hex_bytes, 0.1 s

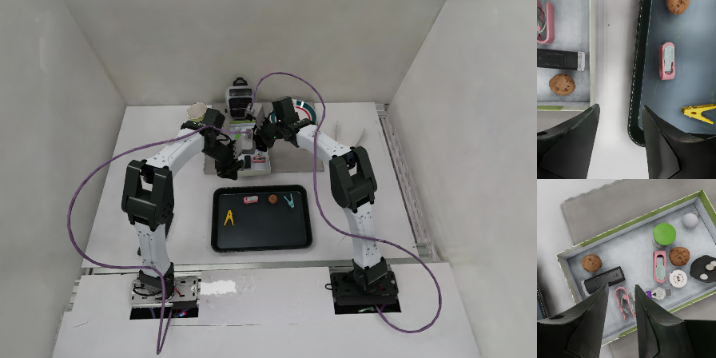R -46 848 641, -80 54 26, 33 3 94, 27. L -107 864 528, 61 79 2, 12 -7 -99, 41. Camera 969, 1 87 50, 100 -1 0

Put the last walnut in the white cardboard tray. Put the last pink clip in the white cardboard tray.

79977E7A47F07F080EB3B7DC8A983D81987D7E888C
